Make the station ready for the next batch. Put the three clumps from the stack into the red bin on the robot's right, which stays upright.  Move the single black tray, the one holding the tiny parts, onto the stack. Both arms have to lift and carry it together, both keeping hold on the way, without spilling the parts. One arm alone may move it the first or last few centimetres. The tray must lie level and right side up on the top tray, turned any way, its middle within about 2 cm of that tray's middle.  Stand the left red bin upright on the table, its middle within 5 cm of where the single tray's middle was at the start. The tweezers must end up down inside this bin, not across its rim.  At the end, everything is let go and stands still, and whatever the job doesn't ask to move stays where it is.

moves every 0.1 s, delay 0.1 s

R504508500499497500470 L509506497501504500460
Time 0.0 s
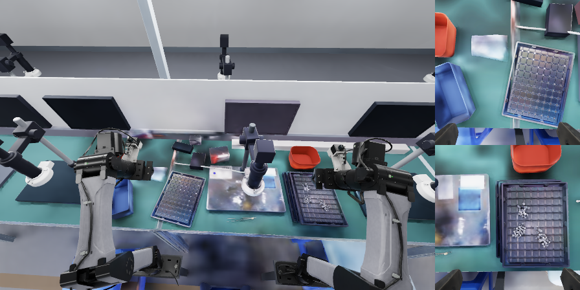C552 R596649325503589545600500494092 L422649335501589546600501496092

R508515500497495500470 L518512494502508500460
R515532500494488500485 L536523488505516499460
R520542502493483500500 L552524485510523499475
R526556503490476500500 L564528483514530498484
R528563505490471500500 L570529486516533496500
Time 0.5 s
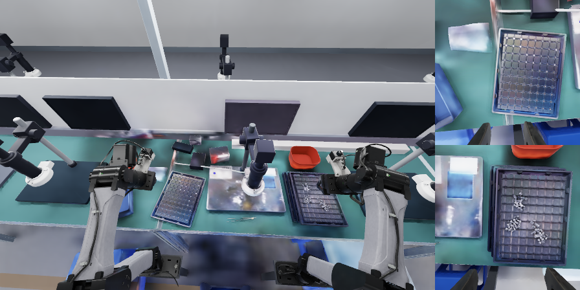C552 R602660323500593536600499502063 L432661328508590542598500481030

R530566506491468498500 L573532488516534494500
R531566506491466497500 L575532490516534493500
R529561506493467496500 L576531491516534491500
R530558505494469496500 L576529491516533489500
R524546503495475496500 L577528491515532487500
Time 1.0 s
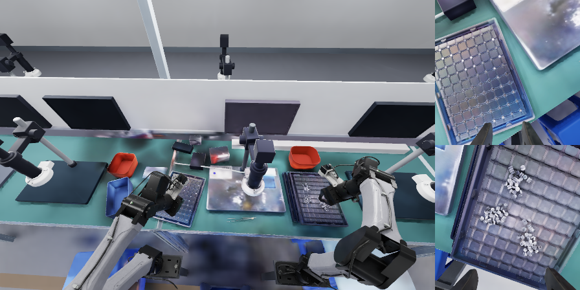C552 R614687323490598517594503535063 L460681317532586540579499439028

R521535501496480495500 L579527490514532486500
R513519500498487496500 L582526491513532484500
R507510496498493498500 L584526493512532483500
R503505495498496499500 L585526496511531482500
R502505493497498500500 L586523499511532480500
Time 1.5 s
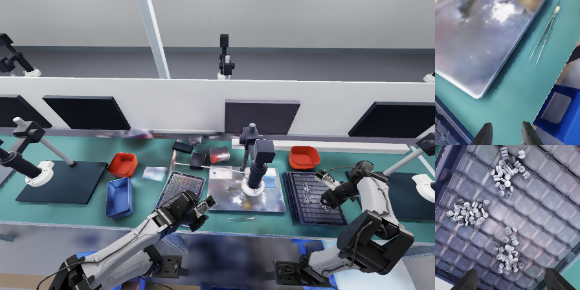C552 R620697325492599514585499553063 L487702308553581526547497412028

R501505493497499501500 L586516505511530479500
R500505492497500501500 L585512508511529478500
R499505493497500501500 L573502509510524479500
R499504494497500501500 L564489511510520479500
R499502496 L548476511510514481500
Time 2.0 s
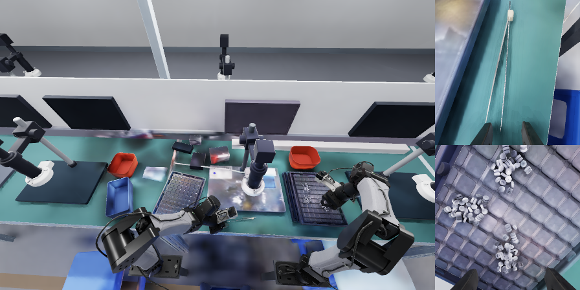C552 R621698324492599513584499554063 L510721306566575507518493402028

R499501497 L534474507509511485500
R498500497 L522479502506508489500
R498500498 L517484500504507492500
R498500498 L515486499503506493500
R498500498 L514487499503505494500
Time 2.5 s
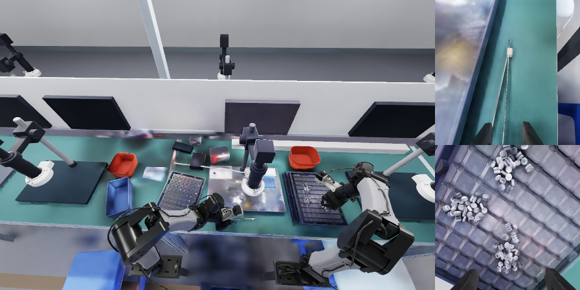C552 R621698324492599512584500554063 L517717308574567506511497401028

R498499498 L511490499503504495500
L507494500502503497500
L503498500
hold
hold
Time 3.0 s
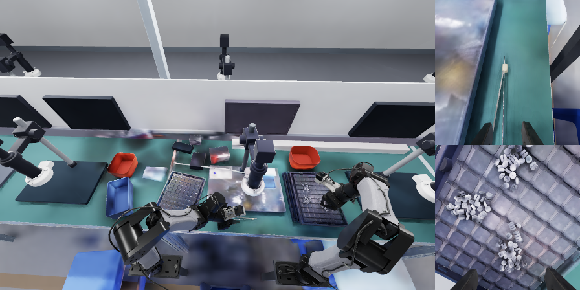C552 R621698323492599511584501554063 L520714308578563504506499400028

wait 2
R502506500 L507504503
R503513499 L515508506499499501500
R504521498501501500500 L520513507
R506525500 L519514507500497500500
R507524505503500499500 L511515506500496500500
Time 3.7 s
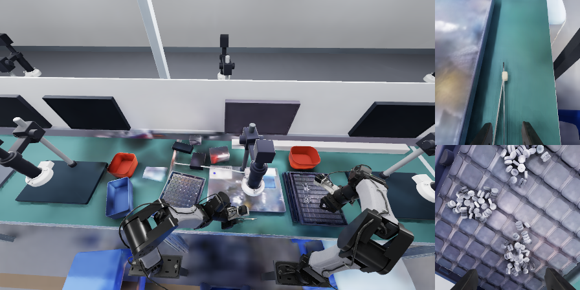C552 R620701321490599509584504553063 L524717309577563502504498400028

R507521508505500498500 L506515506500495500500
R507514510505499497500 L503515507501495500500
R506508509505500498500 L502517506500495501500
R507503510505500498500 L500513505500496501500
R505502508504500498500 L497513503498495503500
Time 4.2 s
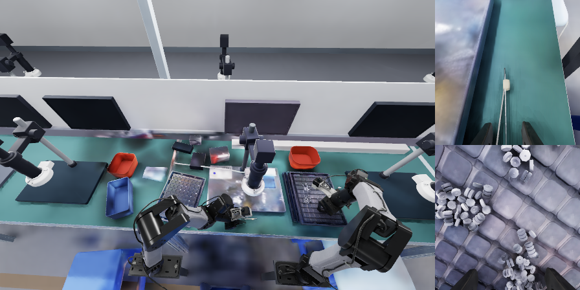C552 R620708320490599509585504553063 L529721310580561503504500400028

R505502507504500498500 L494513501497495504471
R504502506503499499500 L493513500497495505471
R503501505 L492513499496496505489
R502501503 L492513499497496505500
R500500502 L492513499497496505500
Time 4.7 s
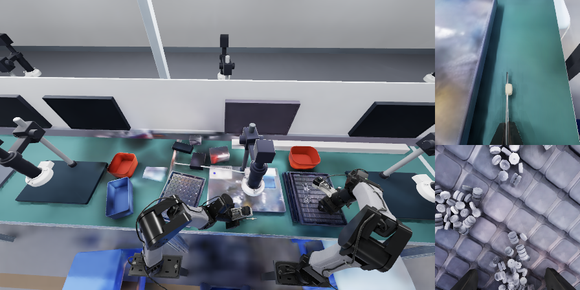C552 R621708322491599511585502553063 L530721310580559504504501400004

L492513499497497505500
L492513498497497505497
L492512498498498505497
L492512498498498505497
L492512498498498505497
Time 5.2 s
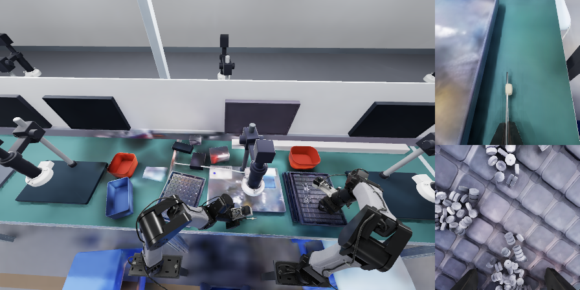C552 R622708322492599511584501553063 L530721311580559504506500400004

L491505497498498505497
L489498496498498505497
L488492494498498505497
L486485493498498505497
L487486494498499504497
L490488496
L494489497
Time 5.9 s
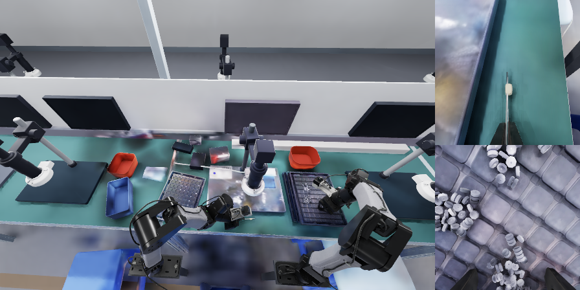C552 R622708322491599512584501554063 L527721310577564505508499400004

L496488498
L496489498
L496489498
L497489499
L500490501
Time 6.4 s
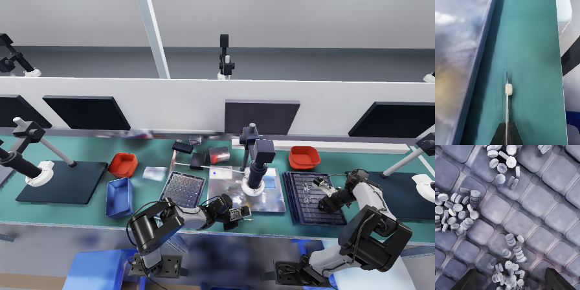C552 R622708322491599512584501554063 L526720309576565505508498400004

L502493501
L502496500
L502498500
L502498500
L502497500
L502497500
L502498499
L502498500
L502498500
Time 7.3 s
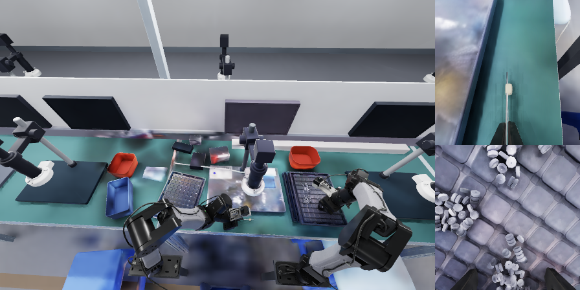C552 R622708322491599512584501554063 L526718309576564505508498400004

L501498501
L501498501
L501498501
L501498501
hold
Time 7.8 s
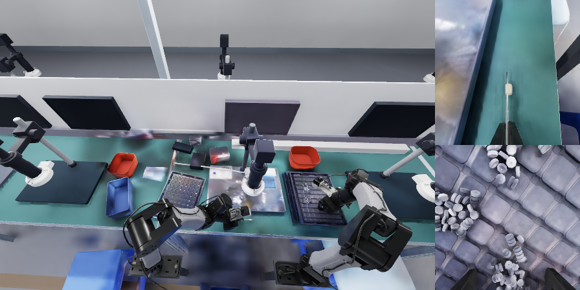C552 R622708322491599512584501554063 L526718308577564504507498400004

hold
hold
hold
R500505500500501500460 L491495499500497501497
R500509500500501499460 L482490497500495501497
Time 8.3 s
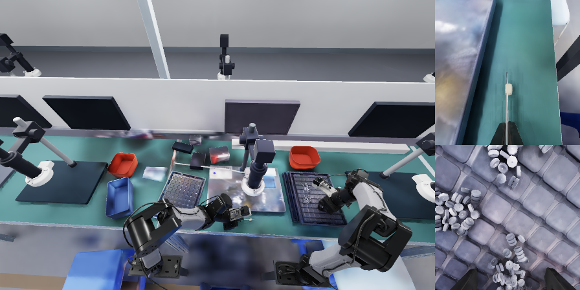C552 R621709322491599511584502554053 L526718308577563504507498400004

R501508501500500499460 L461479496500488503497
R501507501501500499470 L444474497498482505497
R501507501500500499470 L426476504496474508497
R501507501500500499470 L416483511493469510497
R501497501 L410496520490465512497
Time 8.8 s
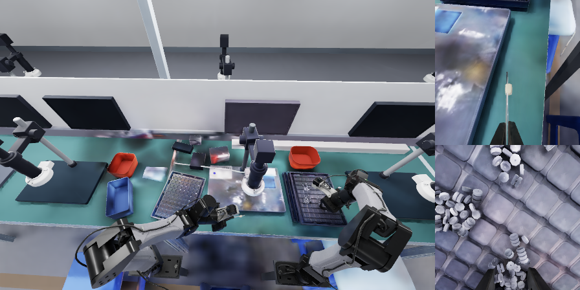C552 R621709322491599511584502554031 L511702308579558519520504402004

R501487501 L407506525488463513497
R501476508501502500490 L407513528486463513497
R500465514502503501490 L408515527485463512497
R501464536506507501490 L410512526485464509497
R498471551508511503490 L414506526486465507497
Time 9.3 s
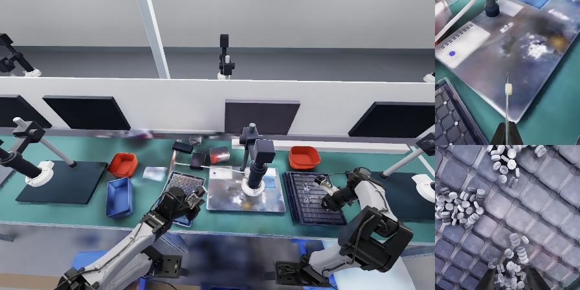C552 R622704323491599512585502552031 L477695323560563550563502422004

R492482569509515505490 L417497529489467506497
R490487580511518507490 L421490531491469505497
R491486589513521507490 L422492532490471504497
R494482595516523506490 L422497531488471503497
R496483599518524505490 L422499531487471502497
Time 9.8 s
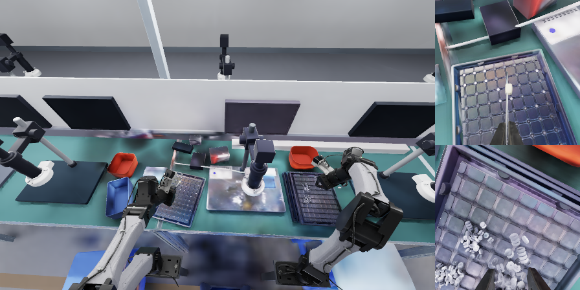C552 R620698348488597521592503538031 L443692339529569566592500460004

R496484602519524504490 L422499532487471502497
R497489598519523503490 L420500533487470501497
R497492595519522502490 L418502532486469501497
R500503578515519500490 L417505531485468499497
R504513565511515499490 L416508530484467498497
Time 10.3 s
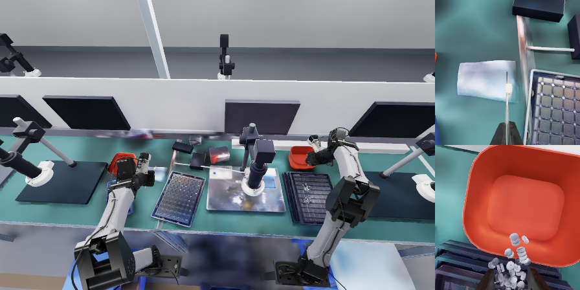C552 R617698379491592537599504515031 L412689356504576565600500495004

R507528547505511497490 L416511528483466496497
R510538536502508495490 L417513525482466495497
R510536527501506494490 L422515521482467494497
R509528525502504493490 L427517517482469493497
R508510526505503493490 L439519509483472492497
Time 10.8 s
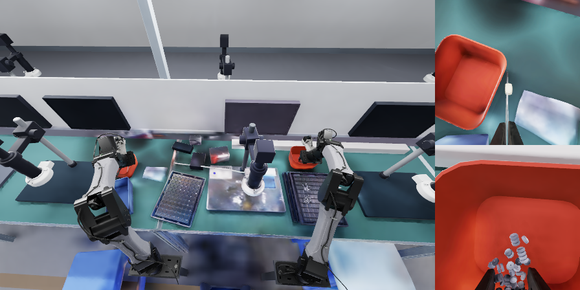C552 R617713388491594534600507506031 L383687373485581556596499527004

R508498526507502493490 L449522503483474492497
R508493523508502494515 L465524495484479492497
R507494521507502494515 L476525491485483493497
R506486518508502494514 L488526486486488494497
R506477517509502495500 L494524484487491495497
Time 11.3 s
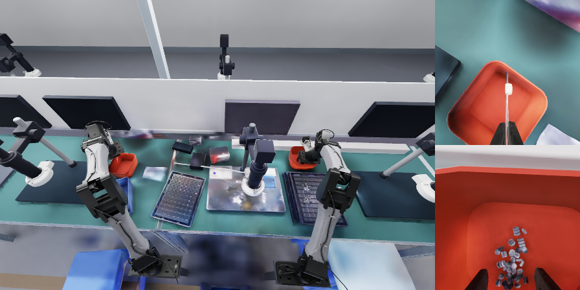C552 R617716390493594533600506505044 L363686383477586546586497550004

R505457514512502496500 L497523484489493496497
R504437512515501496500 L496522486490493497497
R503426505516504496517 L495521488491494497497
R502420498515507496517 L495521488491494497497
R498437480509514496509 L496519490492495498497
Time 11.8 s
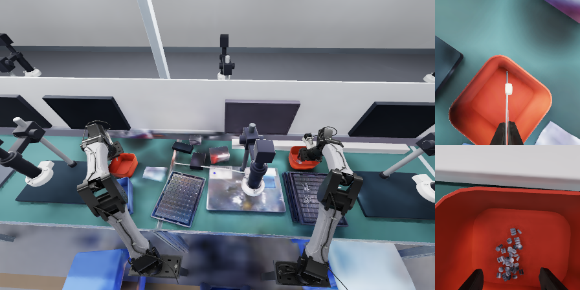C552 R618707391495592539600504504057 L362688381477588541585497553004

R497461467503521497500 L498513491494496498497
R494483447496531498500 L499505495497498499497
R493490440495538498500
R494489434495543498500 L499498501
R496485434496546497500
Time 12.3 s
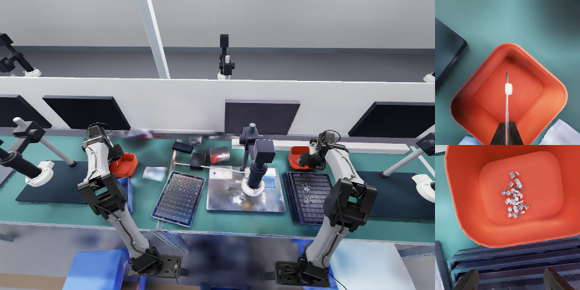C552 R612701370504595530597503476061 L361692379477591534582499557004

R497485431496548499500
R496490425493549501500
R495495424493547503500
R494497426492545503500
R495497440494537502500
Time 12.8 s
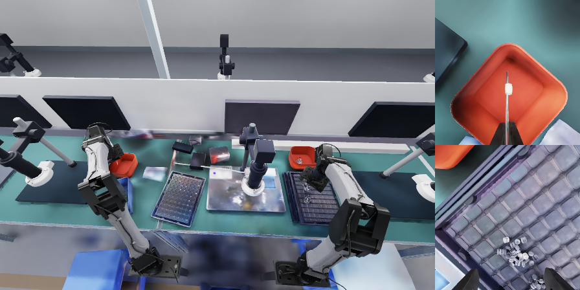C552 R607700342512598514570502429061 L361692379477591534582499557004

R498496453496530501500
R502495472498520499500
R503495483499512498500
R504494491500507497500
R505494492500504497500
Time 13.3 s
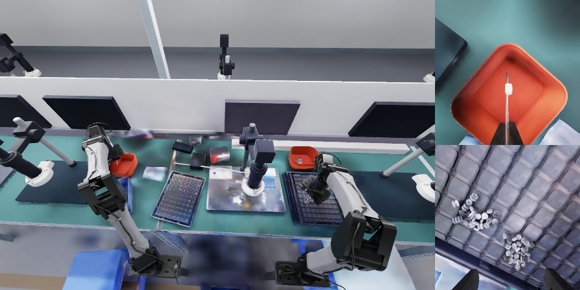C552 R604700330510599506548500412061 L361692379477591534582499557004

R505495492500503497500
R505495493500502497500
R505495494500502497500
R505496495500501497500
R504498497
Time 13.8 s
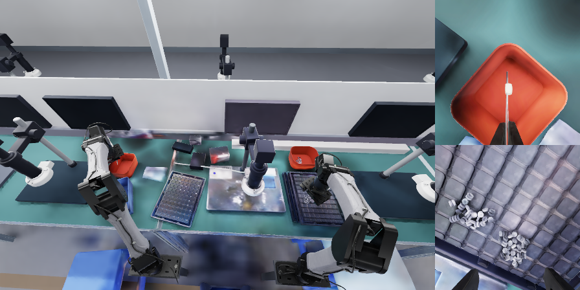C552 R604699329512599506546500411061 L361692379477591534582499557004

R502500498
hold
hold
hold
hold
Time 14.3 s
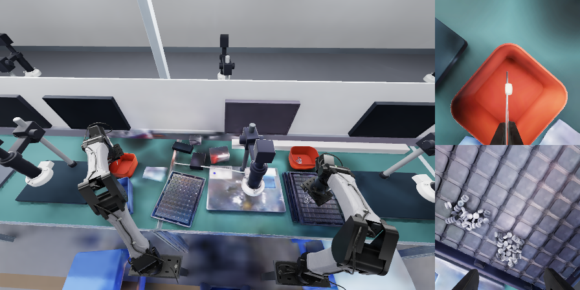C552 R605698328513599505546499411061 L361692379477591534582499557004

R500507500 L498508504
R500514500 L497515507501501501497
R500520501 L497528507
R502522507503500500500 L498537506
R503521511505500499500 L498539505
R503520513505500499500 L497536508
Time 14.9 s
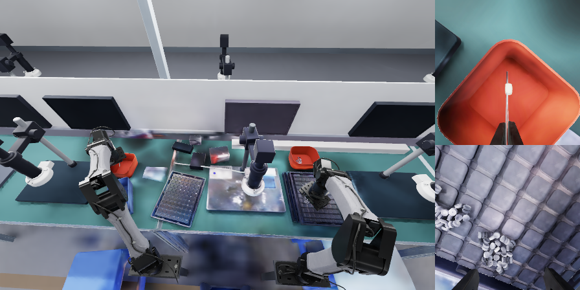C552 R604704324512599501546495411061 L361699379477591534582499557004

R502514513505500499500 L494528512
R502509514504500500500 L492522514502501502497
R502506513503500500500 L492518515
R502505511 L492515515
R502505510 L493503513502501502497
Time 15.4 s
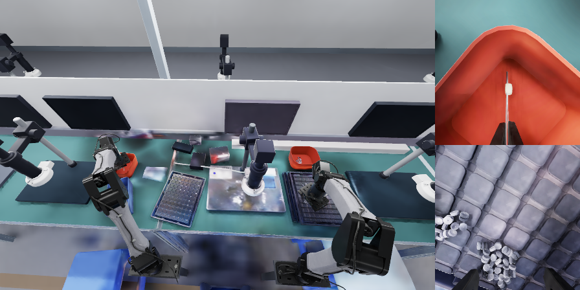C552 R604707325513599504545497411061 L359714382478592533582500557004

R502505510 L495501510
R501504509 L498500506
R500502507 L499499504
R500499505 L499499504
R500499505 L499499504
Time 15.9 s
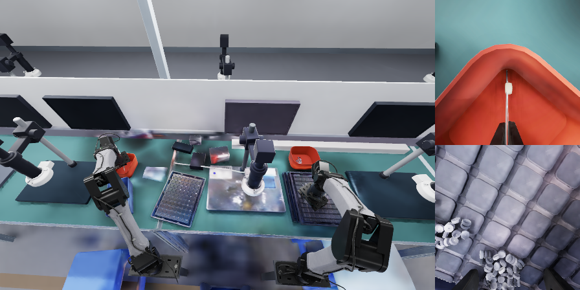C552 R605709326513599504545497411061 L358715384477591534582499557004

R500499504 L499499504
R500499503 L500499502
R499499503
R499499502
hold
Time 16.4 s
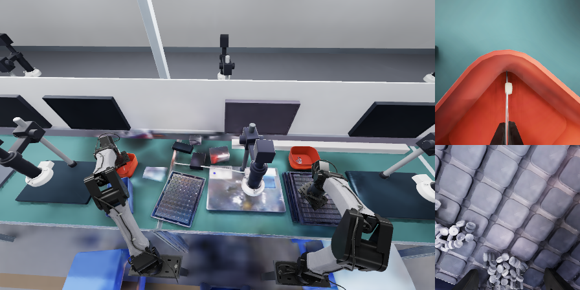C552 R605709327513599504545498411061 L358715384477591534583500556004

hold
hold
R499503500501499500460 L500499500500500500519
R499507500501499500460 L500500500500500500519
R498508499500499501460 L500500500500500500514
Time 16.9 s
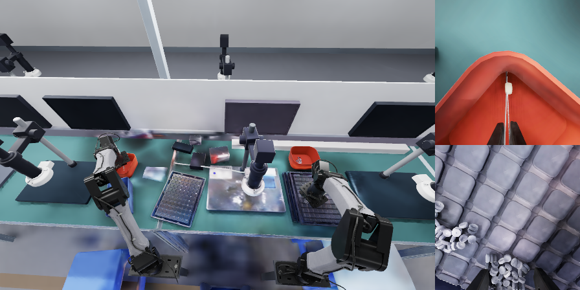C552 R605709328514599506545499411037 L358715385477591534583500556014

R498508496499499501470
R497508494498499501470 L502490498
R497508494498499501470 L503480497
R497498493 L506459493501500500500
R497489493 L508439488501500501500
R499477499498497500490 L516433482502502501512
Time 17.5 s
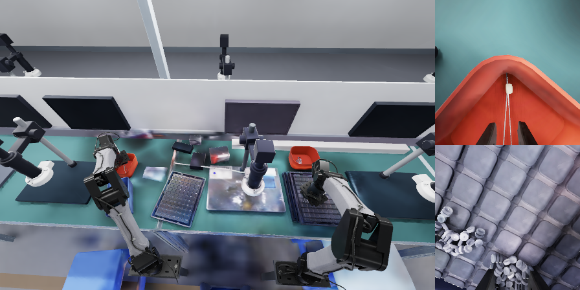C552 R605709329514599507545500411031 L358713385477591535583500556021

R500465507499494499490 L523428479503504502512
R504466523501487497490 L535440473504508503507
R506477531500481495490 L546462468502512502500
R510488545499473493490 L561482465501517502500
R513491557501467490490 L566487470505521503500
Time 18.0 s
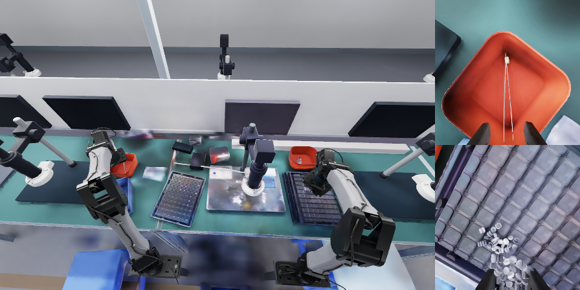C552 R608699340516598515554504416031 L366696375477590537586502551033

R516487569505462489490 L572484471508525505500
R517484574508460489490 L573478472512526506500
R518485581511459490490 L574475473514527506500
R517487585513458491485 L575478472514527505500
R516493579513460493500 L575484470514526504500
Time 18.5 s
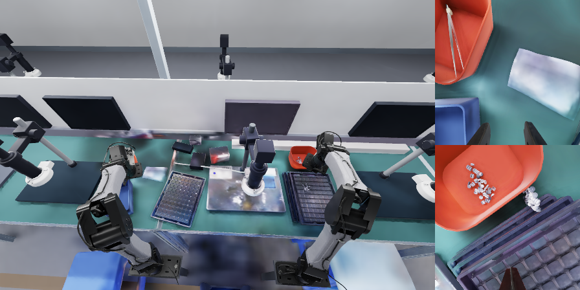C552 R616696367517595528584501446000 L394696358486588544597504523033

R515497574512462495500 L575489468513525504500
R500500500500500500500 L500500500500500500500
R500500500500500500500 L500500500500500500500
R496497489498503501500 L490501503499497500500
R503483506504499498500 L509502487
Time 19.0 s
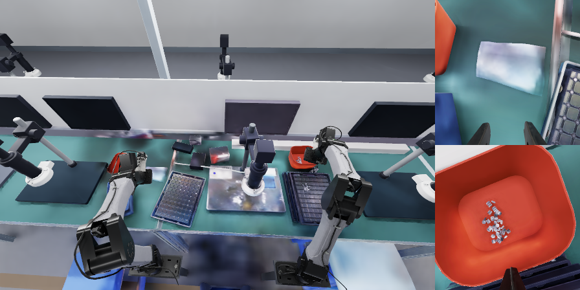C552 R620701381512593534594501465000 L407696353491586551600506508033

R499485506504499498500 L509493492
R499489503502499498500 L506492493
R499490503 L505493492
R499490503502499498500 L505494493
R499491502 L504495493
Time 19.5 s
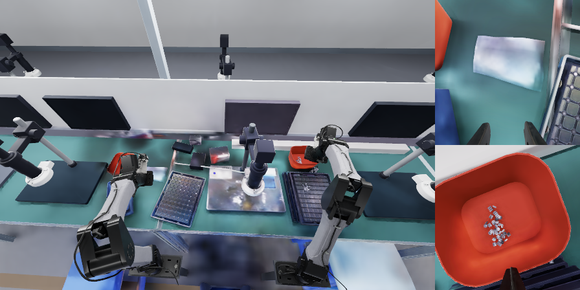C552 R621699382512592536594501465000 L408696352491585551600506507033

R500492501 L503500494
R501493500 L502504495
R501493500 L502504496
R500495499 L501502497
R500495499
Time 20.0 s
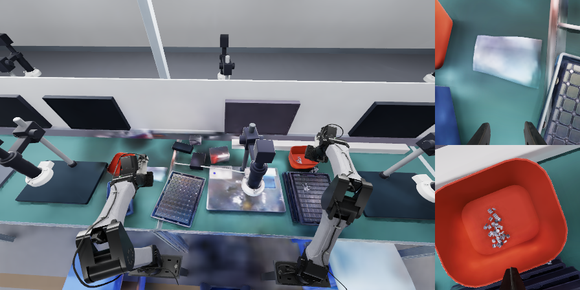C552 R621698382513592537594500465000 L409695351491585552600506506033

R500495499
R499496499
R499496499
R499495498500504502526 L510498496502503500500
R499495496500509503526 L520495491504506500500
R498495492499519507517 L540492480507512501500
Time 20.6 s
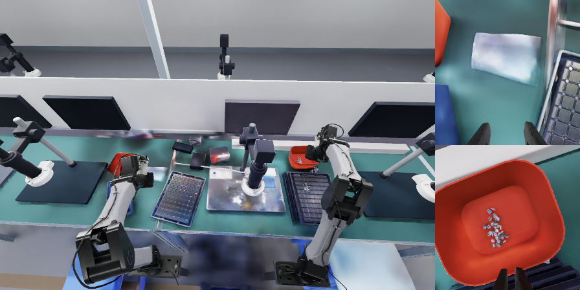C552 R621697382514592537593500464017 L410695349492586551600506505033

R498495488498528510500 L555489474511517501500
R497494485499537513500 L566494466513519502500
R496496483500542515500 L569499463515518503500
R496500481501545517500 L563506463516512504500
R496501480502547517500 L555510466517506504500
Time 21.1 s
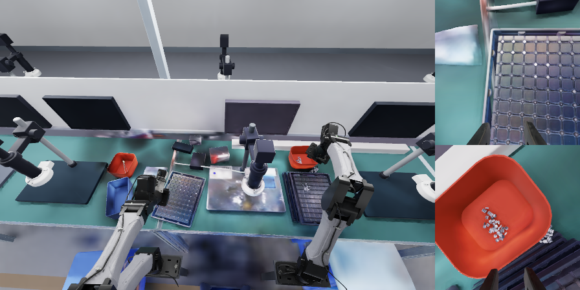C552 R621694379515593533579509439026 L433695334505580560598508482033

R496506479503548517500 L542509472516499503500
R496512477503549517500 L532508478516494502500
R497518478504547516500 L524505483516490500500
R498518483506545514500 L521506484515488499500
R500515489507537510500 L519508486514487498500
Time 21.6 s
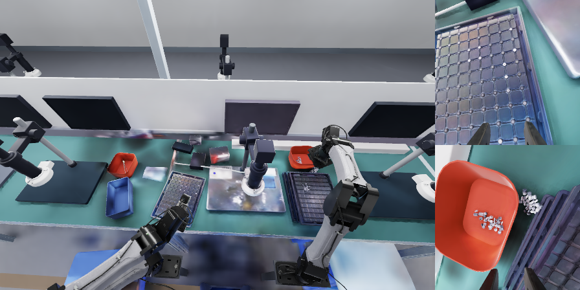C552 R619693372515594530528524407026 L458703314515571569591519462033

R502511495507530507500 L519512486514486497500
R502508499505520504500 L511517490511486497500
R502509501503513502500 L507514496510486495500
R501510500501508501500 L502503504509487492500
R500511499500505500500 L502495508508489491500
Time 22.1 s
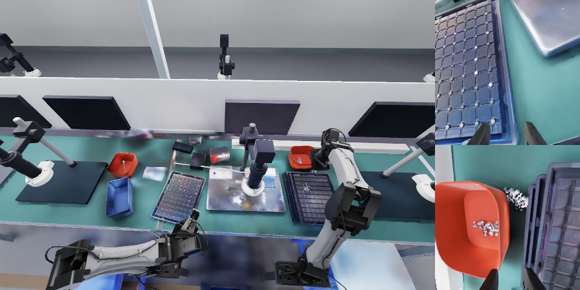C552 R620694370518593531500532405026 L465712305509566574591526466033

R499511498499503500500 L502493508507492493500
R499511497 L500494507506494496500
R499509498 L500495506505496498500
R500505499 L500496505505497499500
R501502500 L500497504504498500500
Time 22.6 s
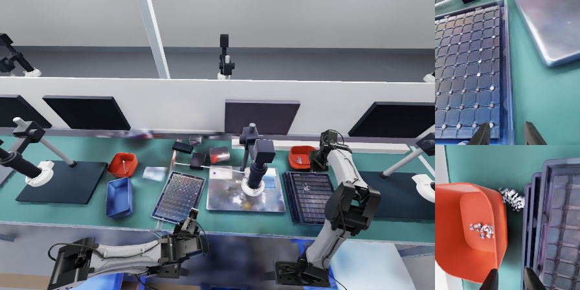C552 R619696369519593530497531405026 L466711306508563577594521473033

R500501500 L500498503503498500500
L499499502
hold
hold
hold
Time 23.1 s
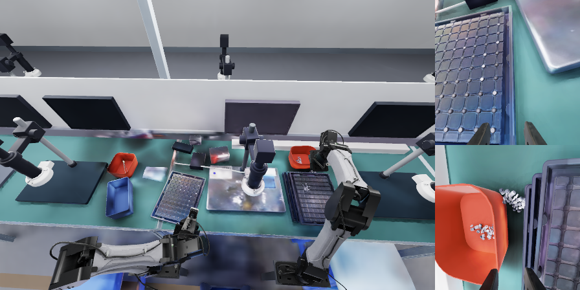C552 R620696370519593531497532405026 L466710307507560580595521476033

hold
R500509501500500502475
R501517502500500503475
R502524504500500504492
R502528508500500505500
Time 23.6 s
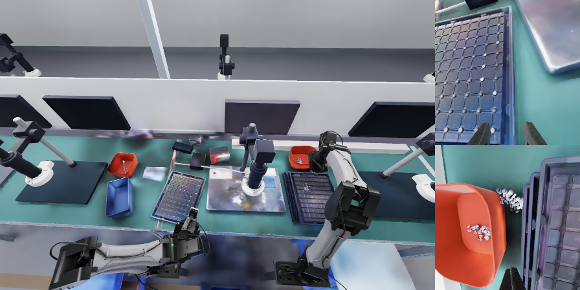C552 R619697369519593530497531405000 L466710307507560580595521476033

R502531511500499505500
R502537512499499505500
R503542510498499505500
R503543510498499505500
R504541510498500505500
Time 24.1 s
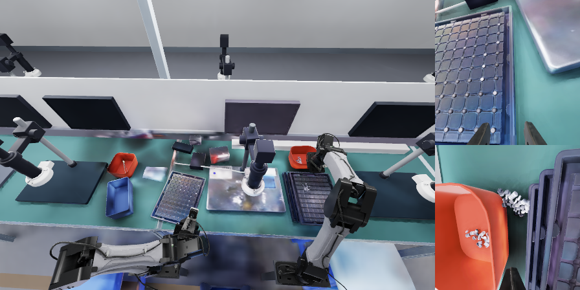C552 R620704372519593532497533406000 L466710307507560580595521476033

R505539510499500505500
R505533507498500505500
R505531506498499504500
R505530505498500504500
R504528505498500504500
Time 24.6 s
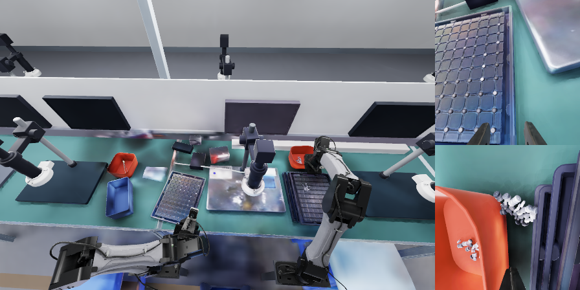C552 R621711375518593532497533406000 L466710307507560580595521476033

R504527504498500504500
R504527503498500504500
R504525503498499504500
R504526503498500504500
R504528502498500504500
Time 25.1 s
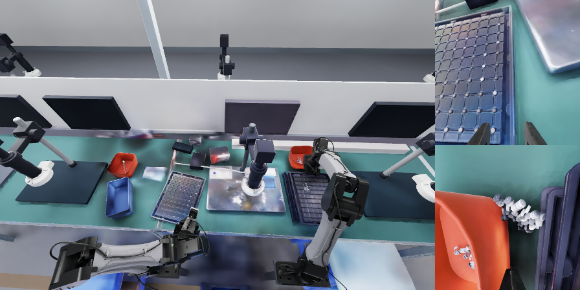C552 R621715377518593532497533406000 L466710307507560580595521476033

R504527502498499504500
R504525501498499504500
R504523500497499504500
R503522499497499504500
R503522499497499504500
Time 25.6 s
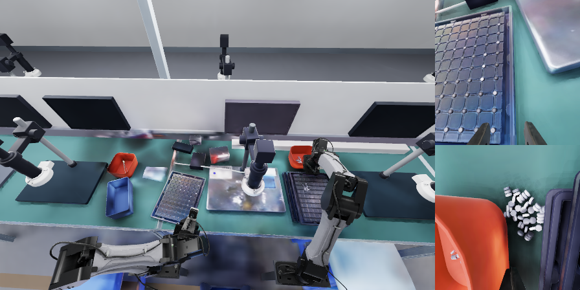C552 R622717377518593533496534406000 L466710307507560580595521476033

R503520499498499504500
R503520499498499504500
R502517499498499504500
R500511499498499503500
R498503500
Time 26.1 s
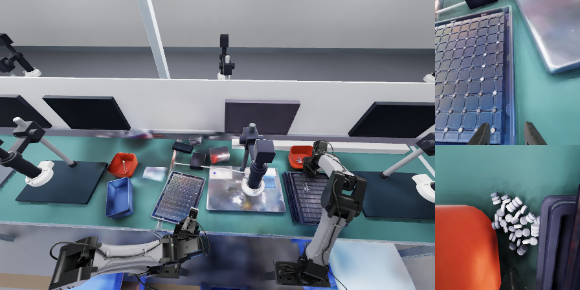C552 R623721377516594531495532405000 L466710307507560580595521476033

R499498501
R499498501
R499497501
R505497501
R511496501
R517495501
